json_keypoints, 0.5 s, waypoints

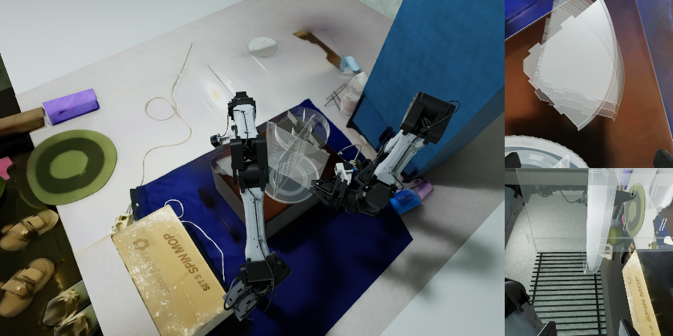R 86 -1 221, 90 44 -6, -4 -5 -100, 46. L 406 33 116, 8 2 -100, 85 -52 6, 94. Camera -99 420 1023, 39 -34 -86, -66 -75 0
{"right": {"points": [-21.9, -53.0, 227.8, 87.0, 1.2, 254.2, 84.6, -2.3, 188.0]}, "left": {"points": [396.6, 30.7, 235.4, 454.4, 3.1, 119.0, 357.0, 62.2, 112.6]}}

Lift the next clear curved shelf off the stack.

{"right": {"points": [-21.9, -53.1, 227.7, 87.0, 1.1, 254.9, 84.6, -2.4, 187.5]}, "left": {"points": [407.2, 34.9, 213.2, 463.5, 24.7, 93.2, 356.3, 65.3, 94.2]}}
